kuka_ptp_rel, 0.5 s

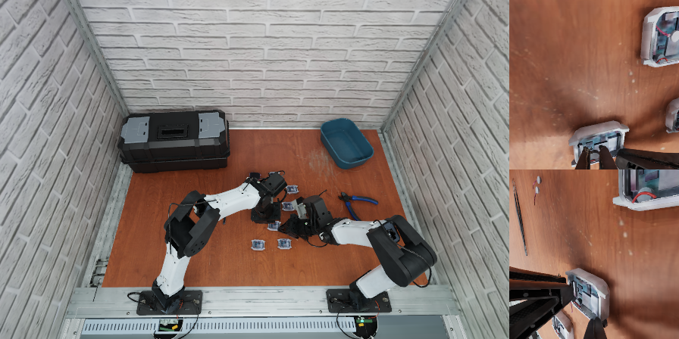R joints 30 89 28 10 -29 51, 240 -66 22, 22 70 -67, -8 -68 -73, 0. L joints -47 117 83 -44 11 -43, 268 -32 30, 0 -27 -96, -8 -96 27, 6. Camera -148 50 987, 56 -2 -83, -1 -100 1

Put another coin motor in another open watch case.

R: GRIP(0.3)
L: PTP_REL {A1 -0.02, A2 0.23, A3 0.23, A4 -0.18, A5 -0.10, A6 0.16}
L: GRIP(2.0)
